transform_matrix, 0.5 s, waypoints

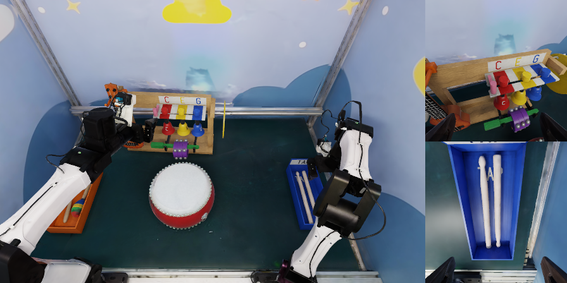R 317 -466 155, -1 0 -100, 0 -100 0, 95. L 421 163 343, 91 -31 -29, -32 -95 0, 95. Camera -130 -60 893, 64 -1 -77, 0 -100 1
right matrix: 1.000 -0.001 -0.007 0.317 -0.001 -1.000 0.000 -0.466 -0.007 0.000 -1.000 0.155; gripper: 0.095
left matrix: 0.278 -0.320 0.906 0.421 -0.091 -0.947 -0.307 0.163 0.956 0.003 -0.293 0.343; gripper: 0.095

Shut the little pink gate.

right matrix: 1.000 -0.001 -0.006 0.317 -0.001 -1.000 0.000 -0.466 -0.006 0.000 -1.000 0.155
left matrix: 0.324 -0.300 0.897 0.426 -0.105 -0.954 -0.281 0.172 0.940 -0.003 -0.341 0.327
